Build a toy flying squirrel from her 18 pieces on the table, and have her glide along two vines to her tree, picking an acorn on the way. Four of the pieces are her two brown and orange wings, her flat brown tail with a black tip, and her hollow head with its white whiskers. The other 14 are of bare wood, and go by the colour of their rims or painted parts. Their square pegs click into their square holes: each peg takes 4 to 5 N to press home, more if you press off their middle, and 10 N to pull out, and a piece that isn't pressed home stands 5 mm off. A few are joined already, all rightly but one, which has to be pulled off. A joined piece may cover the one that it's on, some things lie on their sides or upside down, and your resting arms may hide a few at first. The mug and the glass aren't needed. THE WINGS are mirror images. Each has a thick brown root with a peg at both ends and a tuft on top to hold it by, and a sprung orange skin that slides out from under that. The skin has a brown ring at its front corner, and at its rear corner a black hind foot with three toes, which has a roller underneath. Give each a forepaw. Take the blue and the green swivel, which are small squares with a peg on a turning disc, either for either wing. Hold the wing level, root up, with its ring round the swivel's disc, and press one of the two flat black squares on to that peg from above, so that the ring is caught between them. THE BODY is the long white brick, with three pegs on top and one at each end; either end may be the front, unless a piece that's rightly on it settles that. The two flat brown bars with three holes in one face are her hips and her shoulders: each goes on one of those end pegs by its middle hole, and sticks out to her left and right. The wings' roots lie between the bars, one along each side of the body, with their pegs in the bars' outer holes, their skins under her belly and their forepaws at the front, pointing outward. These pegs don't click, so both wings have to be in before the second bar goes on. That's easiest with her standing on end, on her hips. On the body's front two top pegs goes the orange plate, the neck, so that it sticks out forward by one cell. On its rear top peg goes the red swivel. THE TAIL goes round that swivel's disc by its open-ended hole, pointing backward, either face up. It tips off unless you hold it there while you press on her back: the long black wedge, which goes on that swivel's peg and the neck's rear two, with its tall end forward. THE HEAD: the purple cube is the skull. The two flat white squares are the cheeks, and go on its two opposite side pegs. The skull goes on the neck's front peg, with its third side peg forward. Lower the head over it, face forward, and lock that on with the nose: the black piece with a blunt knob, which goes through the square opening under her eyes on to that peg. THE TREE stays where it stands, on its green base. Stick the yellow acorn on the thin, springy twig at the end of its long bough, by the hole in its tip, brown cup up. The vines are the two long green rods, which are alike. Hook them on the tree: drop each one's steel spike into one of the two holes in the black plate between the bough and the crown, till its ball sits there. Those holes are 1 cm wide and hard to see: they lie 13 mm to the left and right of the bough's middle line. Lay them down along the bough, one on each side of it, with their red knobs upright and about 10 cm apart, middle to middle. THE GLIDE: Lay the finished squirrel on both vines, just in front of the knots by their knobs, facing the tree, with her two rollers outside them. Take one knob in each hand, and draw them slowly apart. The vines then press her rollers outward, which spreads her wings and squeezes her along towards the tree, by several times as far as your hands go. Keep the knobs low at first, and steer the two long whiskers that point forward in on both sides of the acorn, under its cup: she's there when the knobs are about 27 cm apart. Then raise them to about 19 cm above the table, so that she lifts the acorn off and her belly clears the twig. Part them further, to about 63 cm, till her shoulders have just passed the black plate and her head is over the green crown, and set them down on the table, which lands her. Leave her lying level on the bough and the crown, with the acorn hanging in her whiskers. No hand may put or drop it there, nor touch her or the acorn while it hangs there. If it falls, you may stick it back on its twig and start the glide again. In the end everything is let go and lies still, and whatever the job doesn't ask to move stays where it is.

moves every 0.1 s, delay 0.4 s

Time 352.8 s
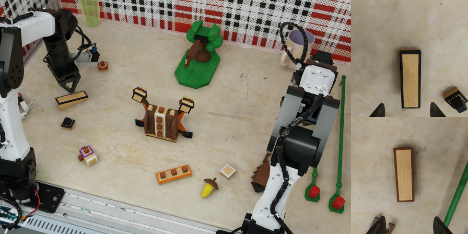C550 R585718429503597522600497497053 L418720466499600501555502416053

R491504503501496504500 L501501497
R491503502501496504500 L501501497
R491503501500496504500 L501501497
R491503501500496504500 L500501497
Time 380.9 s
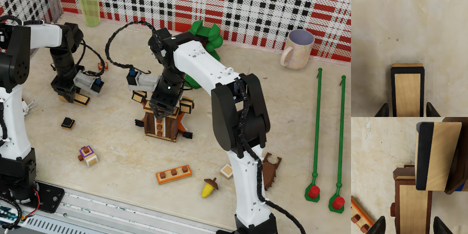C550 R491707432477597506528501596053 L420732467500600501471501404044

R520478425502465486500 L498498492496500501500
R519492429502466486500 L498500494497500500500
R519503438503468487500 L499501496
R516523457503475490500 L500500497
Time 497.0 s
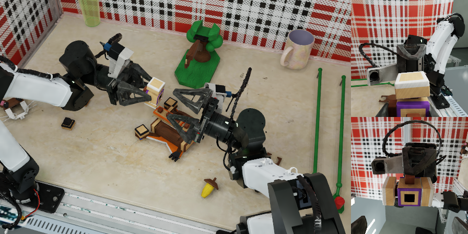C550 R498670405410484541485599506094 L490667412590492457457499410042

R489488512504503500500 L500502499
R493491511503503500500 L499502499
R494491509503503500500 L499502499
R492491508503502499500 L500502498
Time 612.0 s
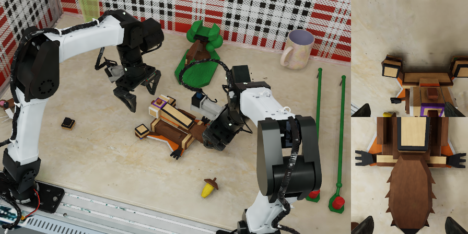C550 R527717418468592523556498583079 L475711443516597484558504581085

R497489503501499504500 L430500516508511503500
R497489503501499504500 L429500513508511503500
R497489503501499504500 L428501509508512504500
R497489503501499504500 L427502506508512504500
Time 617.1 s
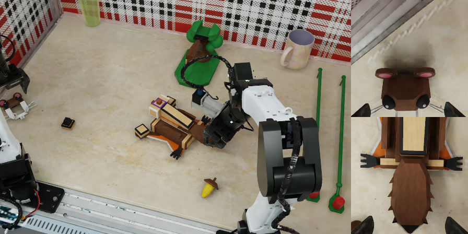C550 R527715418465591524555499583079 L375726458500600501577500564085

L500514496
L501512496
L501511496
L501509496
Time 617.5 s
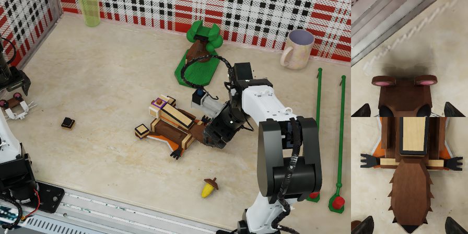C550 R527715418465591524555499583079 L375729458499600502577499564085

L501508495
L501507495
L501506495
L501506494
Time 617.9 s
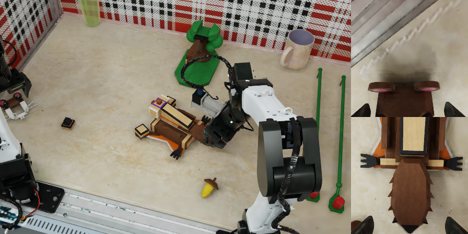C550 R527715418465591524555499583079 L375731458499600502577499564085

L501506494
L501506494
L501506494
L501506494
L501505495
L500503497
hold
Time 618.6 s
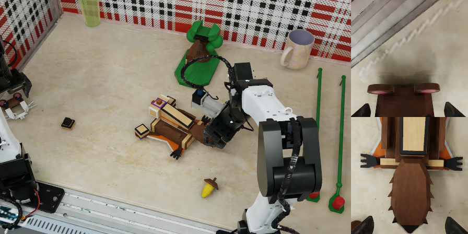C550 R527715418465591524555499583079 L374731459499600502577499564085

hold
hold
L500500500499500499460
L501500500499500499460
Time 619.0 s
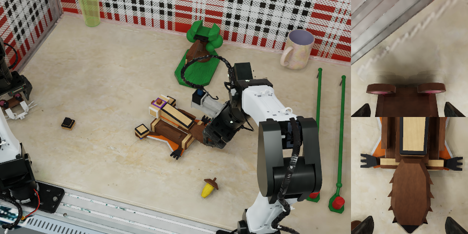C550 R527715418465591524555499583079 L375733457500600500577500564085

L501500500500500499460
L501500500500500499460
L501500500500500499460
L501500500500500499460
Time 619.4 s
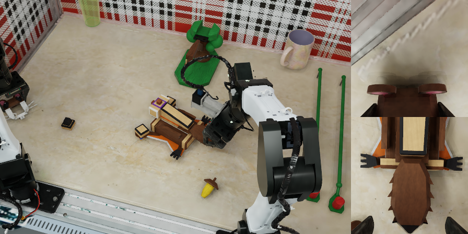C550 R527715418465591524555499583079 L375733457500600500577500564066

hold
hold
L501492500
L501485500
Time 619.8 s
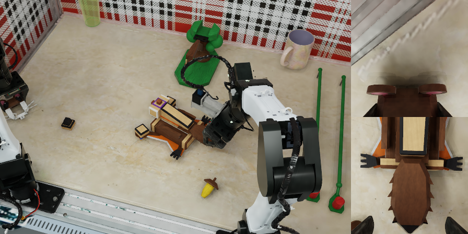C550 R527715418465591524555499583079 L375733457500600500577500564063

L512474499500509497490
L523464500502517495490
L546461500505533490490
L565460498508546486490
L578462496509556483490
L581466493510559481490
L581468492510559480490
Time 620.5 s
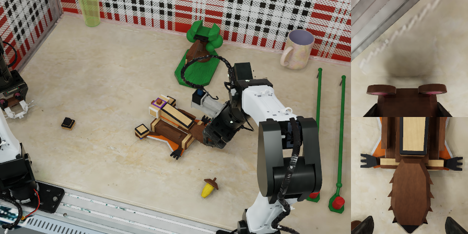C550 R527715418465591524555499583079 L377729456502600498581499558063

L581467492512559479490
L581465492514559477490
L581463493516559476490
L582461493517558474490
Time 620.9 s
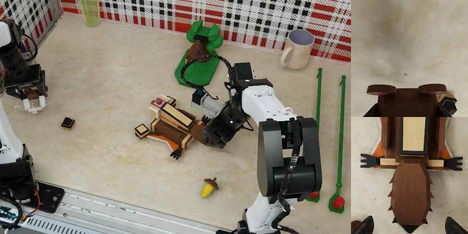C550 R527715418465591524555499583079 L398720455516599500598484509063

L582461492517557473490
L582463491516555472490
L582466490515554472490
L582467488515553470490
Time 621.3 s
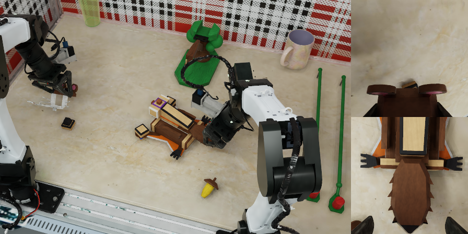C550 R527715418465591524555499583079 L421714453533594495582469451063

L582465487516553468490
L581463486516551466490
L580462485516550465490
L575465484514545465490
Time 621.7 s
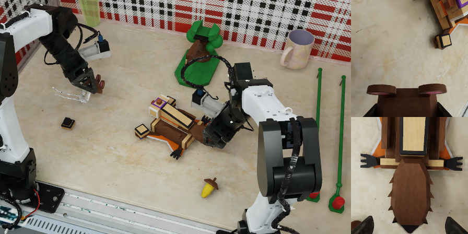C550 R527715418465591524555499583079 L444706452548587485535466413063

L570469483512542466490
L551483482507530473490
L536495483504520480490
L520499484500511486490
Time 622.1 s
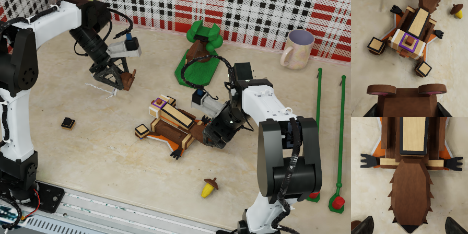C550 R527715418465591524555499583079 L468700451558576471478480404063

L515500489499506489490
L512497493498503491490
L511495494498502493490
L510492494497501494490
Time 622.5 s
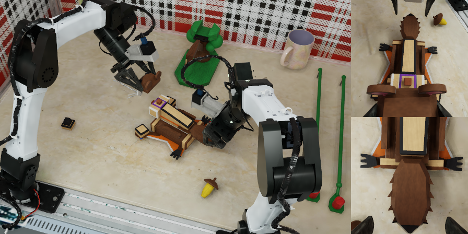C550 R527715418465591524555499583079 L482699448561567459447496415063

L509492493497501494490
L508492493497501494490
L508492493496501494490
L508490493496501494490
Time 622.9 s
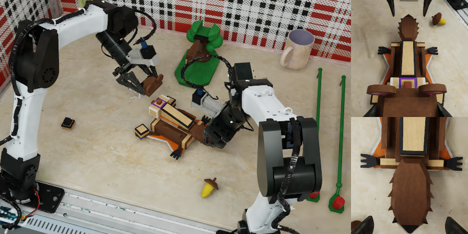C550 R527715418465591524555499583079 L483701448562566458445499416063

L508490493496501494490
L508490493497501495490
L508490493497501495490
L508490493497501495490
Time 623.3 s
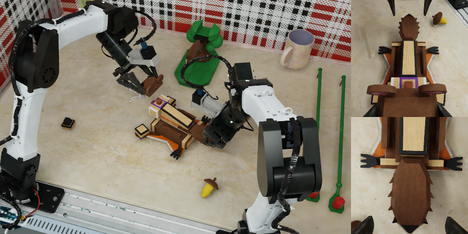C550 R527715418465591524555499583079 L484701448563566458445499416063

L507490493497501495490
L507490493497501495490
L507491494497501495490
L507491495497501495490
L506492495498501495490
L506492495498501496490
L506492495498501496490
L506492495498501496490
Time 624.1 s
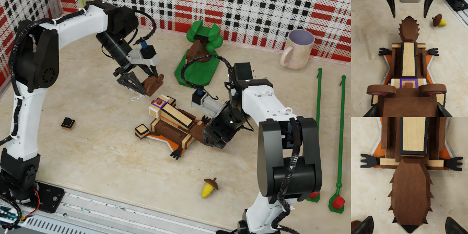C550 R527715418465591524555499583079 L484701448563565458445499416063

L506492495498501496490
L506492495498501496490
L506492495498501496490
L506493495498501496490
L506492495498501496490
L505493496498501496490
L505494496499501497490
L504494496499501497490
L504495497
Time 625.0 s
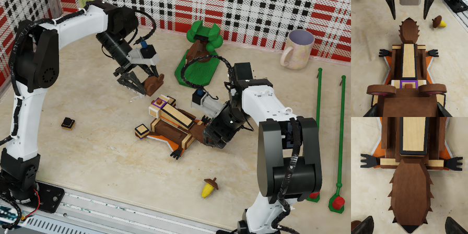C550 R527715418465591524555499583079 L484700447564564458445499416063

L505495496499501497490
L505496496499501497490
L507498494498501497490
L508500493498501497490
L508503492497501497490
L507505493497501497490
L506504495497501497490
L506504495498500498490
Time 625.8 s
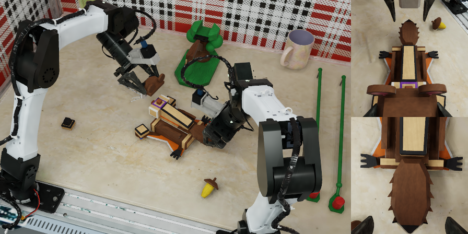C550 R527715418465591524555499583079 L485700447564563457445500417063

L506506495
L506505495
L505502496
L505500497
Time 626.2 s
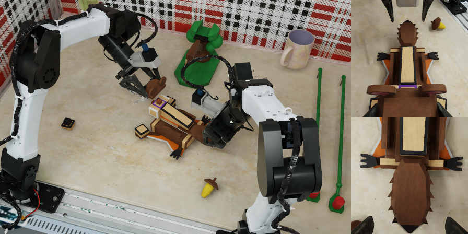C550 R527715418465591524555499583079 L486702446565562456444500417063

L504500496497500499490
L504499496497500499490
L503498496497500499490
L504498496
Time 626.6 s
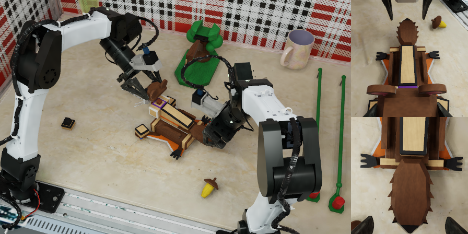C550 R527715418465591524555499583079 L486704446565562456443500418064

L504498496
L504497496
L503497496
L503497496
L504497496
L503497497
L503497497
L504497497
L504498497
L504497497
L504497497
L504497497
L504497497
L504497497
L504497497
L504497497
L503497497
L502498498
L501498499
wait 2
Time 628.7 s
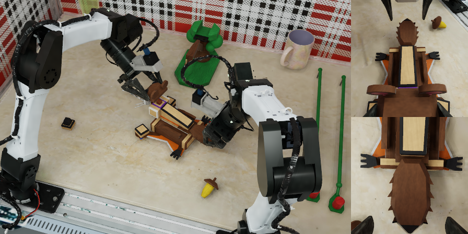C550 R527715418465591524555499583079 L487705445565562455443500418064

L501500499
L501501499
L501502499
L501503499
L501506498
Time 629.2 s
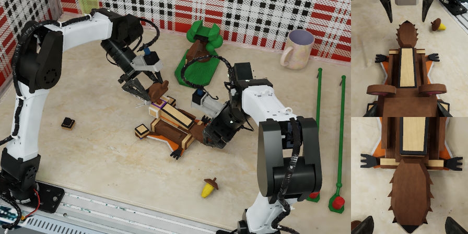C550 R527715418465591524555499583079 L487704445565561455443499418064

L501508498
L501510497
L501509498
L501509499
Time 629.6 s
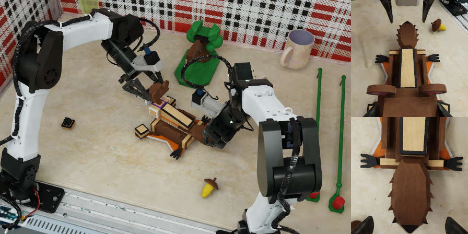C550 R527715418465591524555499583079 L488704445565561455443500417064

L501509499
L501510499
L502510498
L502510498
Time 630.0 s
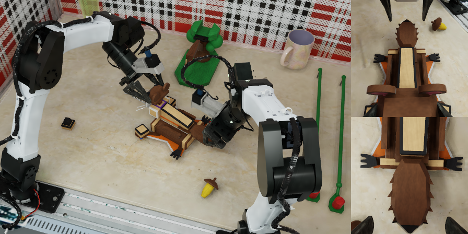C550 R527715418465591524555499583079 L488706444565561455443499418064

L502510498
L501510498
L502511498
L501513497
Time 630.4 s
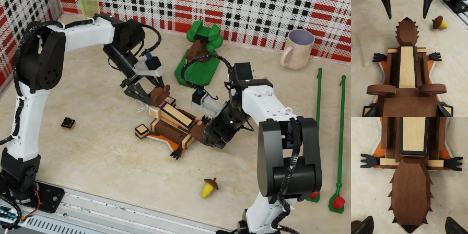C550 R527715418465591524555499583079 L489708444565561455443499417064

L501515497500500502490
L501513496
L500512497
L499513496500501503490
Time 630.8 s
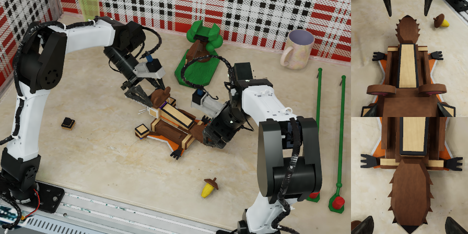C550 R527715418465591524555499583079 L489710444566561455444500417064

L499512497500501503490
L498511497499501504490
L498511497499501504490
L498511497500501504490
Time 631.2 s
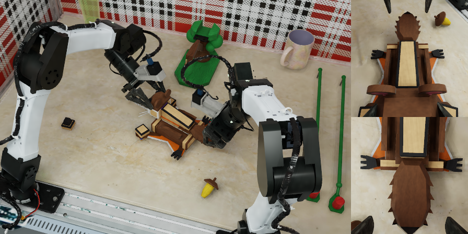C550 R527715418465591524555499583079 L489712444566560455444500417064

L499508498500501502490
L500505498
L500503498500500501490
L501502498
L501502498
L500502498
L500502498
L500502498
L500502498
L500502498
L500502498
L500502498
L500502498
L500502498
L500502499
L500502499
L500502499
L500502499
L500502499
L500502499
L500502499
L500502499
L499502499
L499502499
L499502499
L499502499
R495488504501500502475 L499502499500501500520
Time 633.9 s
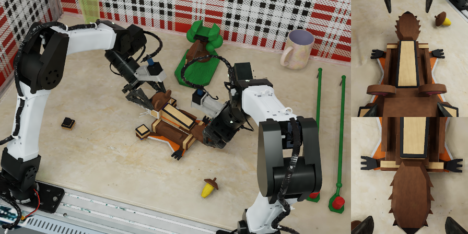C550 R527715418465591524555499583079 L489713444566560455444499417064

R490475507502500504475 L499502499500501500520
R475469517507501511485 L496497501500501500518
R460469524509501517500 L492491506
R454479524509501519500 L483479513502499501500
R455482527509501518500 L476468517503499502500
R465494526507502513500 L459465515510496514500
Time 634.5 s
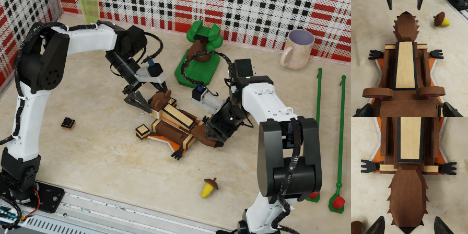C550 R526711420464589527555498583054 L490713442565560454444499417082

R472507522504502509500 L444469507516494527500
R481512517502502505500 L429485496522492541500
R487513512500501503500 L419497493525490549500
R492510506 L412513493526488555500
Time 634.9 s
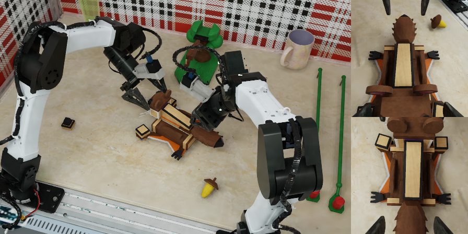C550 R514704426451581534556499583054 L487709444564561454444497417082

R495509504 L410522496526487558500
R496507502 L408523500528486559500
R496507501 L407518504530485559500
R496507501 L412513507531486554500
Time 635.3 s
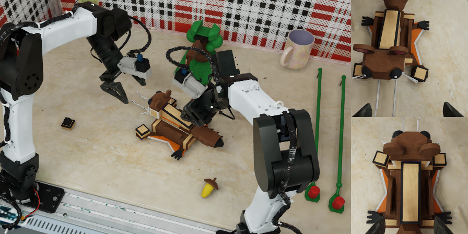C550 R509706431448577537557499582054 L470704442542586472451496413082

R496507501 L417510510530487550500
R496507500 L433509514525490537500
R496507500 L450509518520494524500
R496507500 L468504520515497513500
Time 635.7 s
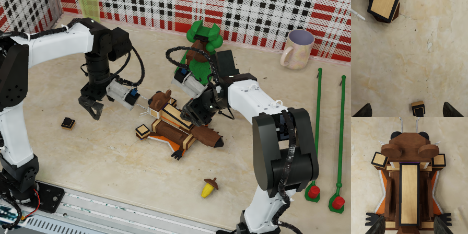C550 R509706431448577537557499582054 L447714436491599493463490408082

R496507500 L480501520512498507500
R496507500 L487495518510499504500
R497507500 L489493515508499503500
R498506500 L489492511506499504500
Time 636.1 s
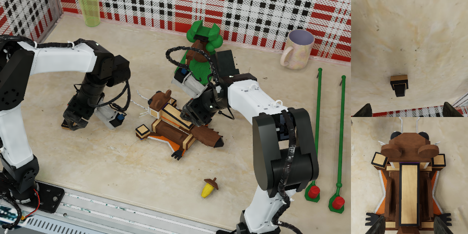C550 R509706431448577537557499582054 L430722434457590506473493404082

R499504500 L489491510505499504500
L489490509505499504500
L489490509504499504500
L489491509504499504500
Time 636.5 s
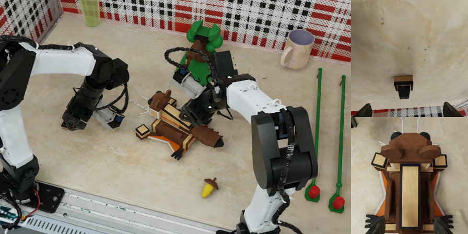C550 R508707431448577537557500582054 L428724436455589510474498404082

L489491509504500504500
L489490509504500504500
L489490509504500504500
L489490508504500504500
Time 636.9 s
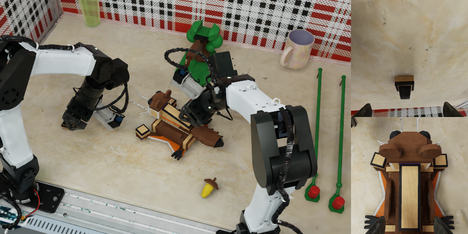C550 R508708432447577536557500582054 L428724437456589511474498404082

L489490508504500504500
L489490508504500504500
L489490508504500504500
L489490508504500504500
L490491507504500504500
L493493505502500503500
L496495502
L497497501
L498497501
L498497501
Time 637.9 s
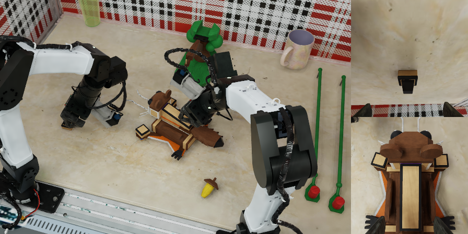C550 R508708431447577536557500582054 L426722438454588513474501403082

L499497501
L499497501
L499497500
L499498500
R498502501 L497501501500500501471
R496505503 L495504502500500501471
R491512507 L491512503500500501484
R489515511 L488518503
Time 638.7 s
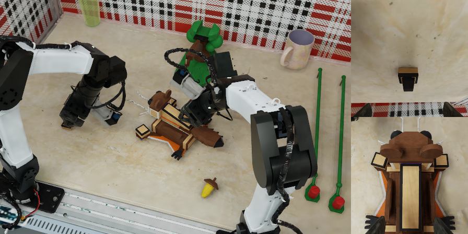C550 R508708431447577536557500582054 L426722439453587514475501403082

R491512511 L491516504
R493509512 L494515506
R494506512503501500500 L496513507501502500500
R494507512503501500500 L495514506
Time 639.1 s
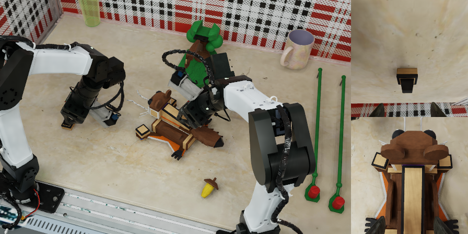C550 R506710432447577534556501583054 L424724439452587513476501403054

R497506510503501499500 L496511504
R498504509502502499500 L497510504
R498503508503502499500 L497511504
R498505508502502499500 L496512503
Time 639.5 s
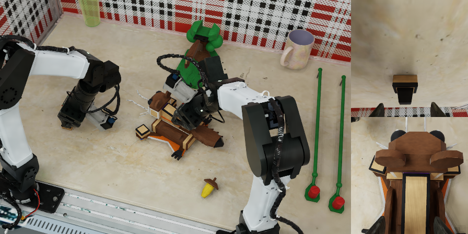C550 R503714434446577533555502584054 L421728439452587513476501403054

R498505508502502499500 L496511503
R500505508502503498500 L496511502
R500504508502503498500 L496510502
R501502507502502498500 L497509502
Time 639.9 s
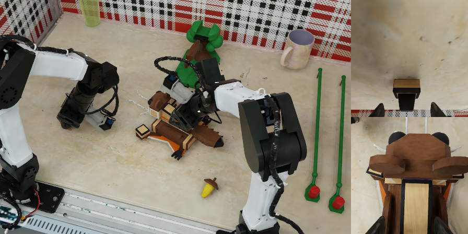C550 R501716435445577533554502584054 L420730440453587514476502403054

R502501507502502498500 L498507501
R503500506502502498500 L499506501
R503498506502502499500 L499505500
R503498506502502499500 L499505500
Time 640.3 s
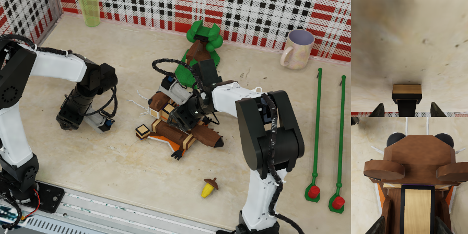C550 R499718435445577533554502584054 L419732440453587514476503403054

R503498506502502499500 L498505500498501502500
R503499506502502499500 L498505500
R503498506502502499500 L498505500
R503499505502502498500 L499505500
R504499505502502498500 L498505500
R503499505502502498500 L499504500
R503499504 L499503501
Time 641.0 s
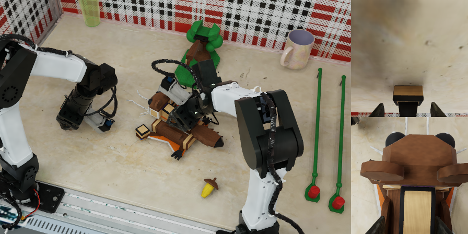C550 R499718436445577533554502584054 L419732440453587514476503403054

R503499504 L499502500
R503499504 L499502500
R503499504 L499503500
R503499504 L499502500
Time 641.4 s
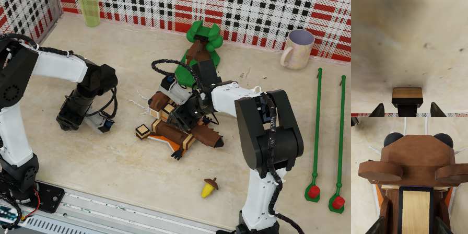C550 R499718436446577534555502584054 L419732440452587514475502403054

R502499503 L499502500
R501499503 L499502500
R501499502 L499502500
R500499501 L499503500
L499502500
